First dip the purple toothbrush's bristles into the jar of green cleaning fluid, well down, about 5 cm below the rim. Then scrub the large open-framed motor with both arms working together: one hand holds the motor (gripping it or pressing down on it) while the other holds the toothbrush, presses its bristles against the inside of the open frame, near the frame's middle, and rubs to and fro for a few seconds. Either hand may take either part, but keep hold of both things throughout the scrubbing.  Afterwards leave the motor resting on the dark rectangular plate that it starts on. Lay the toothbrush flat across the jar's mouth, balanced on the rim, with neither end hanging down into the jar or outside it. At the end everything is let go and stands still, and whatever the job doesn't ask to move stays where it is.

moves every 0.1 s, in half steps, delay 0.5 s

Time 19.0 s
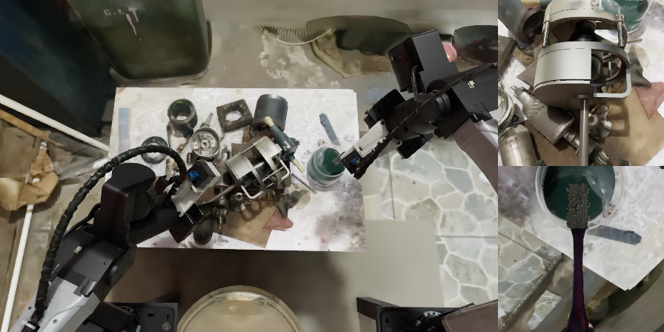C574 R558656312489598515439482577010 L481660284561567542558499418043

R501490496
R502494498
hold
hold
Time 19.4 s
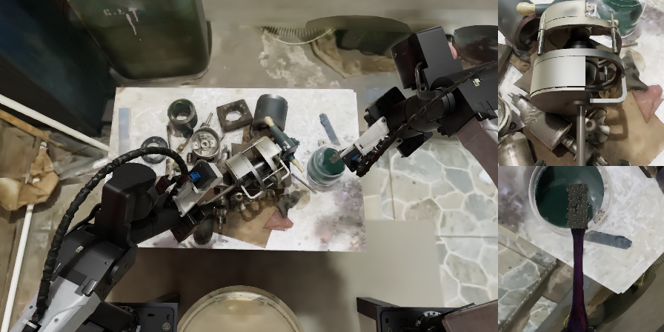C574 R556654312484598514439479576010 L482659284563566542556499417043

hold
hold
R502500500508504489491 L507526505
R504498501515506482491 L514552513
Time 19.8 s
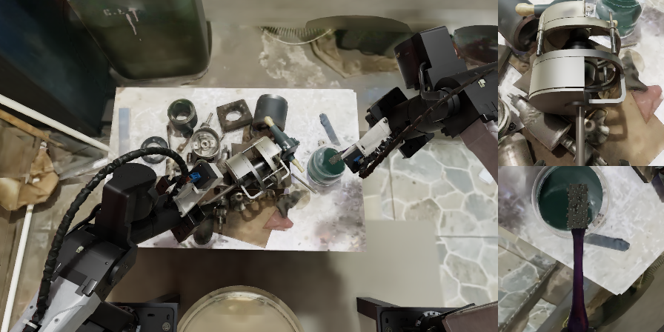C574 R556653311483597514439478576010 L482659284563565542556499417043

R508494501524510470491 L514568515
R508496501531514463491 L511564518
R508510503531516461491 L506546521504496499500
R509520508533518461491 L506536523507496497500
R502534511526518470491 L502520521507496497500
R494544511522516478491 L501508516506496499500
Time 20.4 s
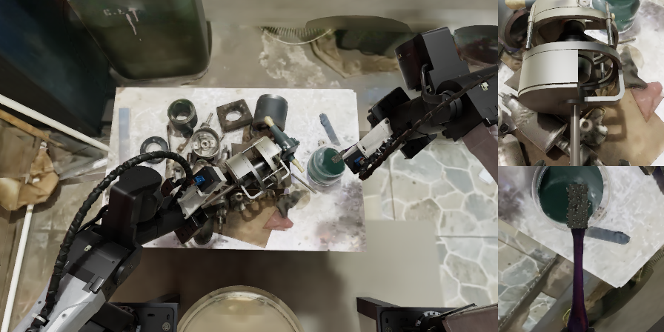C574 R557651311487597518439478576010 L483665283563566540554498416043

R488550510519512485491 L502496514504496499500
R484554507516510489491 L500496512
R480548509514508492491 L498500510
R480542511513508496491 L498502510
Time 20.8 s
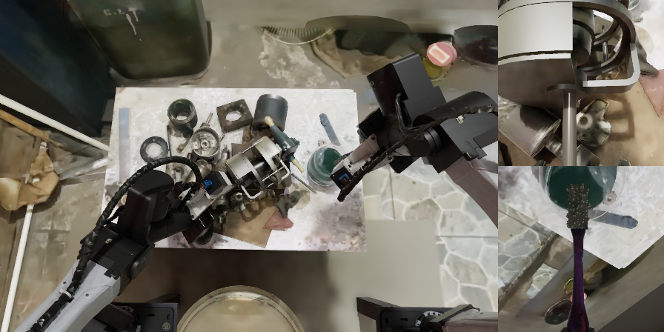C574 R556652308504595529437480575010 L484675283563567538554498416043

R480540511511508496491 L497502508
R486538508507506495491 L499500506
R488538508505506495491 L499496506
R491540506503504494491 L499496504
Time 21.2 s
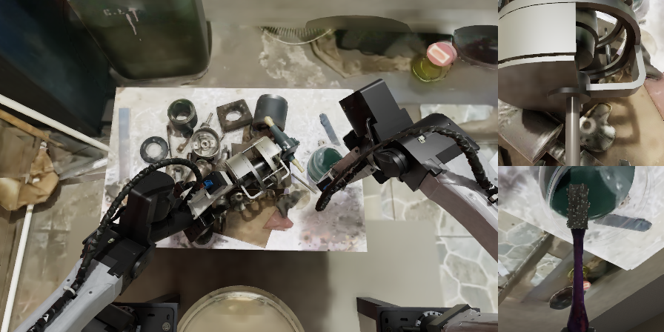C574 R554660307512593534438481576010 L485675284564566540554499416043

R489544504501504494491 L499496504
R489544502501504494491 L501496504
R489544502501504494491 L501496504
R490544500501504494491 L502496502
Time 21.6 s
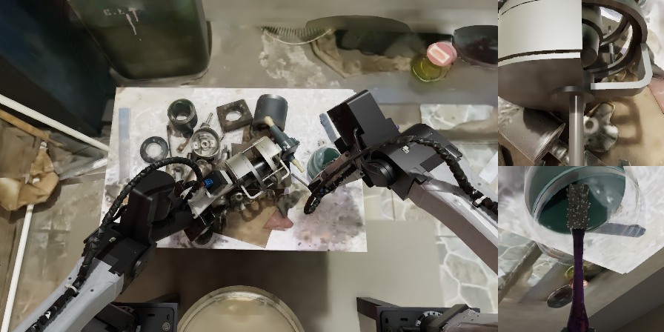C574 R551662307512592538439477576010 L485676285563566540555499416043

R492538501501502494491 L500496502
R496534501501502494491
R498528502501504494491
R500528502499504494491
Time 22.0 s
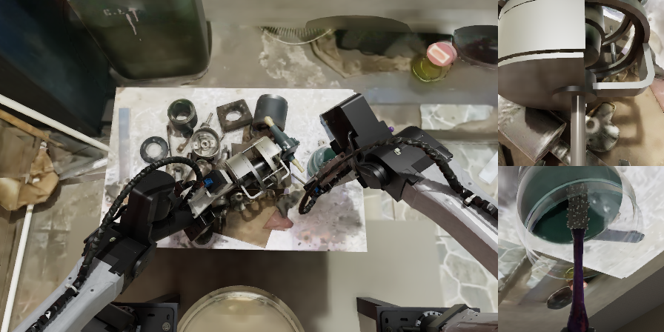C574 R550665307512592538439476576010 L485676285563567540555499417043

R500526502499504494491
R500526502499502492491
R500522502499502494491
R500514500
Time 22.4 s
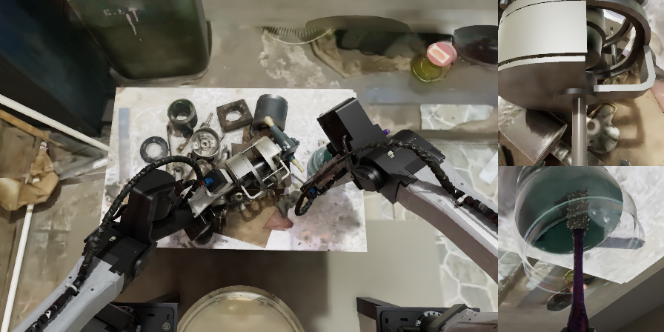C574 R549666307512592538439476576010 L485675285563566541555499417043

R502506500
hold
hold
hold
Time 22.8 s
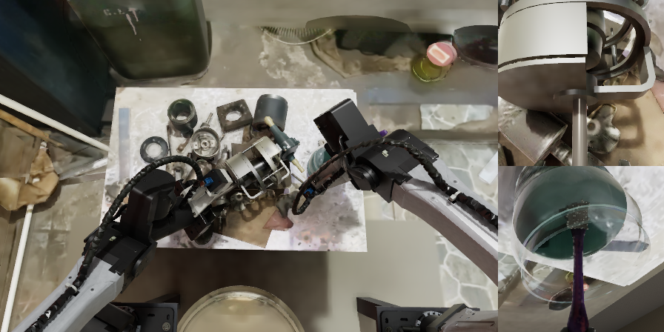C574 R549669307514592538439478576010 L485675285563566541555499417043

hold
R510480502 L500500498500500500460
R518460501 L500498498500500500460
R526438503494498509491 L500500500500500500481
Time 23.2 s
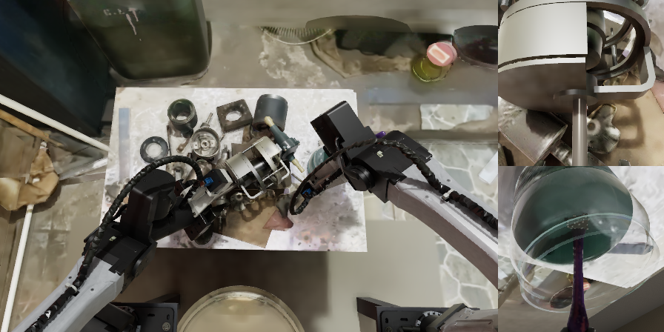C574 R549670307515591538440478577010 L485675285563566541555499417043

R528418503491498517491 L500500500500500500492
R528412501483502529491 L500500500500500500492
R520418491475502536491 L500500498500500500492
R513438482469508539491
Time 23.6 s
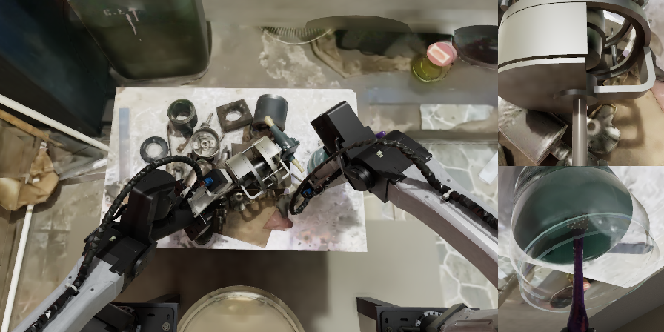C574 R549670307516591538440478577010 L485675285563566541555499417014

R510454477464512540491
R500472465465520537491
R491486458468528533491
R481496446470538529491
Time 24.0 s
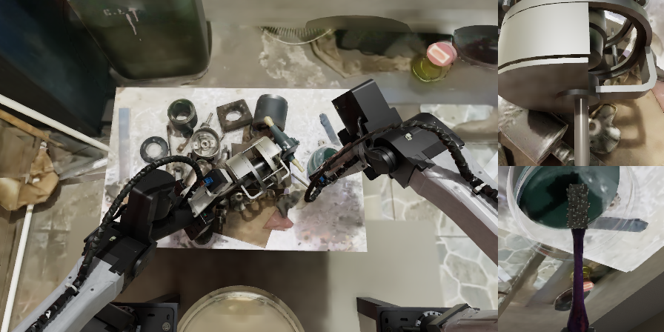C574 R553661310510593534444477580010 L485675285563566541555499417009

R475492445477546528491
R473490445483550526491
R474488441486554524491
R469482436490554523491
